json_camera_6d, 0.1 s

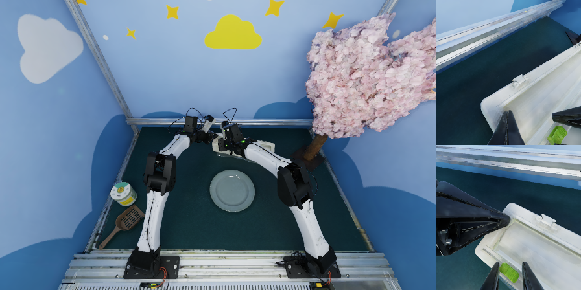R 24 -14 927, -35 -10 93, 93 -17 33, 26. L -12 -53 964, 75 -3 66, 60 42 -68, 0. Camera 800, 1 -64 -77
{"right": {"position": [0.024, -0.014, 0.927], "rotation": [-0.122, -0.981, -0.150, 0.929, -0.166, 0.332], "gripper": 0.026}, "left": {"position": [-0.012, -0.053, 0.964], "rotation": [0.258, -0.906, -0.337, 0.604, 0.423, -0.675], "gripper": 0.000}}

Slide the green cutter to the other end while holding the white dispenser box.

{"right": {"position": [0.010, -0.015, 0.930], "rotation": [-0.114, -0.984, -0.140, 0.931, -0.155, 0.331], "gripper": 0.019}, "left": {"position": [-0.011, -0.049, 0.968], "rotation": [0.261, -0.912, -0.316, 0.613, 0.409, -0.676], "gripper": 0.000}}
